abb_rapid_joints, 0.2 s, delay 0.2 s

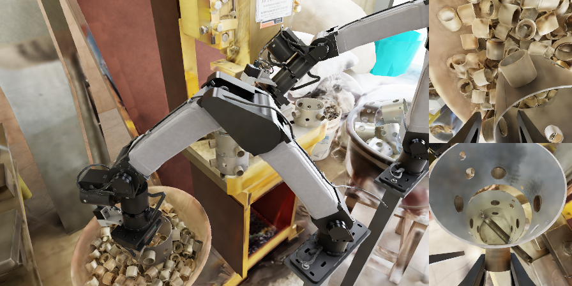R joints 30 95 72 -26 -24 -30, 344 100 181, 30 67 -68, 93 -37 5, 27. L joints 48 126 89 -47 -4 18, 277 523 1, 2 13 -99, 50 -86 -11, 43. Camera -134 585 568, 66 -47 -59, -61 -79 -5
T_ROB_R: MoveAbsJ [30.3,95.0,72.3,-25.6,-24.4,-29.7], vmax, fine, tool0;
T_ROB_R: g_MoveTo 26.5;
T_ROB_L: MoveAbsJ [48.0,125.7,89.1,-46.5,-3.9,18.4], vmax, fine, tool0;
T_ROB_L: g_MoveTo 42.9;

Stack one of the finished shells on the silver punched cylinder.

T_ROB_R: MoveAbsJ [29.8,95.2,70.7,-25.5,-26.6,-29.3], vmax, fine, tool0;
T_ROB_R: g_MoveTo 0.0;
T_ROB_L: MoveAbsJ [48.0,125.9,89.1,-46.0,-4.3,18.7], vmax, fine, tool0;
T_ROB_L: g_MoveTo 44.0;
